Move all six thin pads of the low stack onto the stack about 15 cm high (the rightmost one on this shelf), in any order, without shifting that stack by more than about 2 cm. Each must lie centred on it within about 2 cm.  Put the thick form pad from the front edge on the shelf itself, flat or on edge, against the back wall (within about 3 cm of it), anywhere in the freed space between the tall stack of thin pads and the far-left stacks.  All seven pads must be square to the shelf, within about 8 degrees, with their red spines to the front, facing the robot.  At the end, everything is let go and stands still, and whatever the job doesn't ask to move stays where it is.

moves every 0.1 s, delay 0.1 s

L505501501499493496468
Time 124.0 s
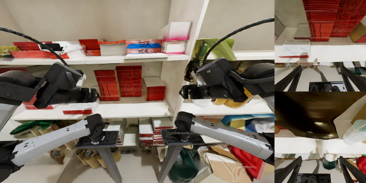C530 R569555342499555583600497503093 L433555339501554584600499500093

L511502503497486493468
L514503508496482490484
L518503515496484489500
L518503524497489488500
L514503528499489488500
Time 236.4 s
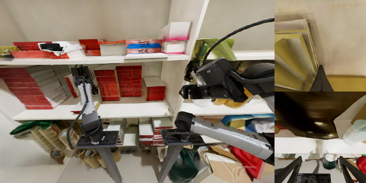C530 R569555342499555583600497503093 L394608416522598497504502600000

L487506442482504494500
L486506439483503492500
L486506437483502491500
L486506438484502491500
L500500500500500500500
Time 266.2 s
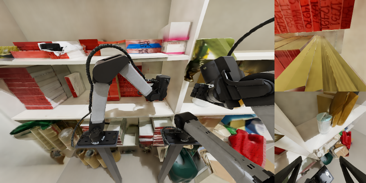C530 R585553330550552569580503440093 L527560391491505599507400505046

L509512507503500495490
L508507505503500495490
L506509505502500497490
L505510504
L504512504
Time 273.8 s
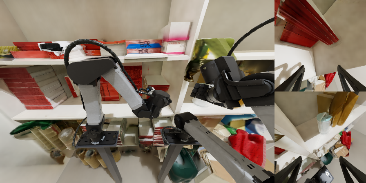C530 R585553330550552569580503440093 L541574358548521585568431478079

L514491498509518518500
L515488499509518517500
L515486500510518516500
L515483500511518516500
L515481501512517515500
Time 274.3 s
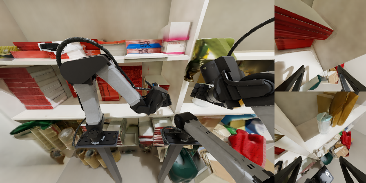C530 R585553330550552569580503440093 L543575358558528577578454457079

L515480502512517514500
L512483504512516515500
L510486506512516515500
L507489510511514514500
L506492512510513513500
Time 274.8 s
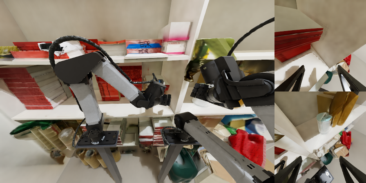C530 R585553330550552569580503440093 L545573359564534569576481438079

L507490519507509507500
L508487523504506502500
L509484528502504497500
L510486529501503495500
L511490529501503495500
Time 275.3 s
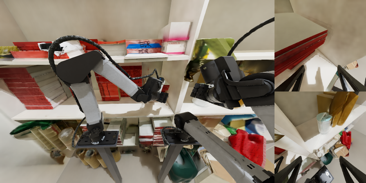C530 R585553330550552569580503440093 L543573368564539566573495432079

L511492529500503495500
L511488534501502494500
L509481540502500493500
L507478544504498492500
L506477542504497491500
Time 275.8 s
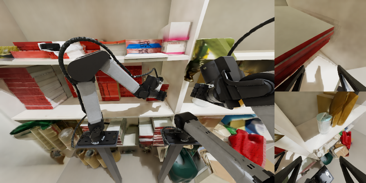C530 R585553330550552569580503440093 L544577375566544561569494428079

L507476537505497491500
L507476530505497491500
L507475528505497491500
L507474528506496491500
L507474530506496490500
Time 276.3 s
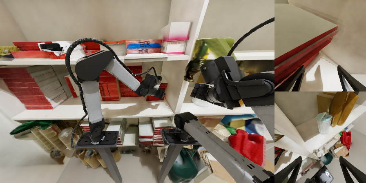C530 R585553330550552569580503440093 L544578381566545560569494428079

L507474531506496490500
L506473531506496490500
L506473531506495490500
L506473529506495490500
L506472526506496490500
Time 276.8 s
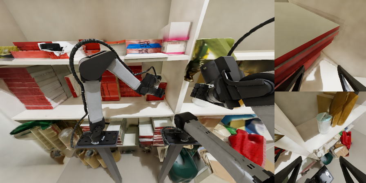C530 R585553330550552569580503440093 L544578384566545559569494428079

L506472524507496490500
L506472523507496490500
L506472523507495490500
L506472523507495490500
L506473520507496490500
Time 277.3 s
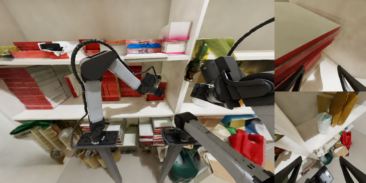C530 R585553330550552569580503440093 L544578387566545560570493428079

L505474515506497491500
L506474511506498491500
L506474510506498491500
L506475510506498491500
L506475510506498491500
L506475510506498491500
L506475510506498491500
L506475510506498491500
L506475510506498491500
L506475510506498492500
L506475510506498492500
L500500500500500500500
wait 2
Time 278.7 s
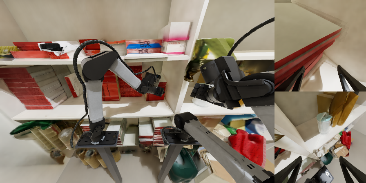C530 R585553330550552569580503440093 L544578388566545561570493429079

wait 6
L503497488500502498500
L505495476501504496500
L512490470501508493500
L518486464501511490500
L523484466500514489500
L526485468498517489500
L523492478497515492500
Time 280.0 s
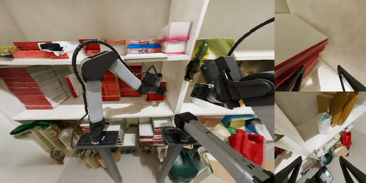C530 R585553330550552569580503440093 L548572385572536560566490426079

L520497486497513495500
L515501496498508497500
L510501505499505498500
L505501511500501499500
L502500518501497499500
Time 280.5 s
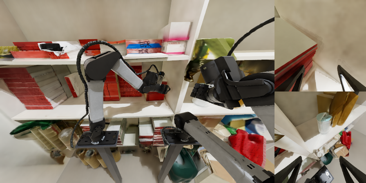C530 R585553330550552569580503440093 L554569385579531552558485420079

L499500521502495500500
L497499522502494500500
L495500521502494500500
L494501523502493500500
L493502522502493500500
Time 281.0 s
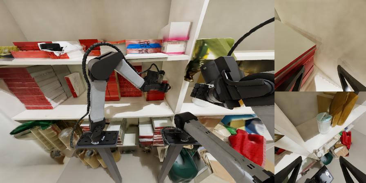C530 R585553330550552569580503440093 L556568389580530553559485420079

L491503521502493501500
L489505519502493501500
L489505519502493501500
L490507505500496502500
L491510492498500502500
L488510483498501502500
L486509475498502503500
L486509469497502503500
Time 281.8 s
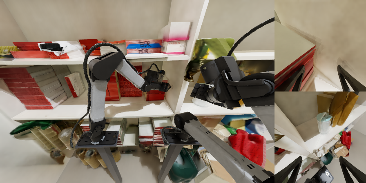C530 R585553330550552569580503440093 L555568389579528554559485421079

L492509470497503503500
L496512467496505504500
L497517466495506505500
L497520464494507505500
L496519465494506505500
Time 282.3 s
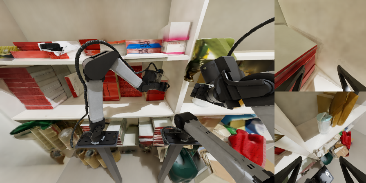C530 R585553330550552569580503440093 L552565386579526555560486421079

L497519466494506505500
L497518466494506505500
L497518466494506505500
L496519468494506505500
L496521471494505505500
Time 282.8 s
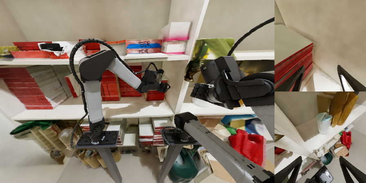C530 R585553330550552569580503440093 L552564382580526554559486420079

L497522474493505505500
L497521476493505505500
L498520476494505505500
L498521476494505505500
L499518479494505505500
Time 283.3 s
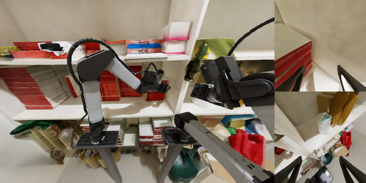C530 R585553330550552569580503440093 L551566379580528553558486420079

L499514487495504504500
L499508494497502502500
L499505496
L500503498
L500500499
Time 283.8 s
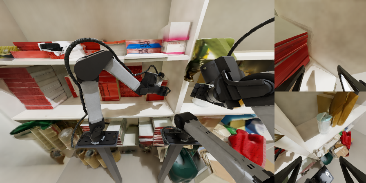C530 R585553330550552569580503440093 L550570376580533550557485419079

L501498499
hold
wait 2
L490498501496495497500
L480497503492489494500
L471496504489485491500
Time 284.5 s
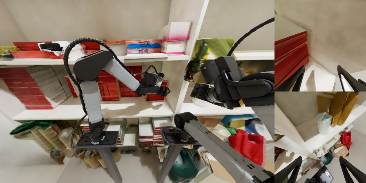C530 R585553330550552569580503440093 L549569375580533550557482420079

L468495507487481489500
L467496510487480489500
L467496511487479488500
L466497511486478488500
L464498512486477489500
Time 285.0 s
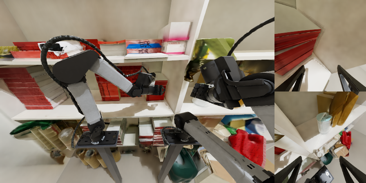C530 R585553330550552569580503440093 L537567374574531560567461437079

L462500513485477489500
L461503513485477490500
L460506513484477491500
L460507512484477492500
L460507512484477492500
